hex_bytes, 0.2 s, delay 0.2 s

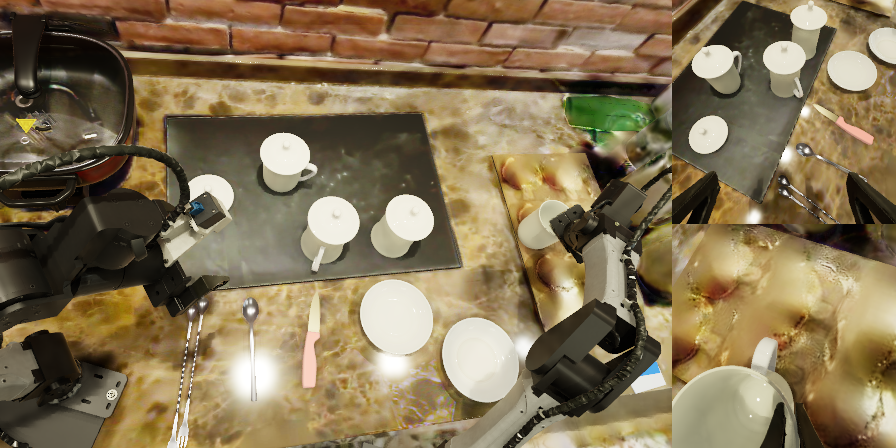R 657 767 380, 44 81 39, 55 10 -83, 10. L -61 604 221, 62 67 40, 54 0 -84, 92. Camera 862, 18 89 41, 98 -20 0

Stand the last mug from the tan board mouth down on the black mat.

8877CF7228098017FFFFF84D7A781577D84A71F000
